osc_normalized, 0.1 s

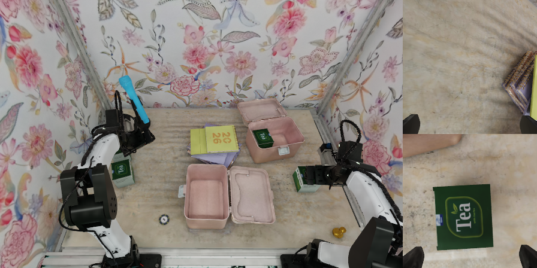R 284 -380 122, 44 -3 -90, -3 -100 2, 92. L 427 307 145, 52 -31 -80, 22 -85 47, 92. Camera -128 67 886, 63 0 -78, 0 -100 0

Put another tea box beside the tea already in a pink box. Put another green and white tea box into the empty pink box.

[0.004, 0.003, 0.000, 0.000, 0.000, 0.000, -0.99, 0.019, 0.139, -0.021, 0.128, 0.032, 0.030, -1.00]
